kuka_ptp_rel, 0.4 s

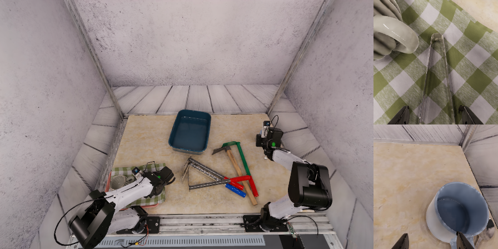R joints -9 90 47 8 5 -8, 432 -393 124, 80 -22 -56, -16 -97 16, 47. L joints -39 68 28 -50 -39 -89, 184 297 44, 40 49 -78, 77 -64 -1, 57. Camera -138 70 896, 66 0 -75, -1 -100 -1

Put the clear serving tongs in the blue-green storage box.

R: PTP_REL {A1 -5.82, A2 9.33, A3 20.82, A4 -24.67, A5 -11.67, A6 -11.53}
R: GRIP(46.2)
L: PTP_REL {A1 2.11, A2 0.21, A3 -2.55, A4 3.25, A5 -0.07, A6 1.93}
L: GRIP(55.6)
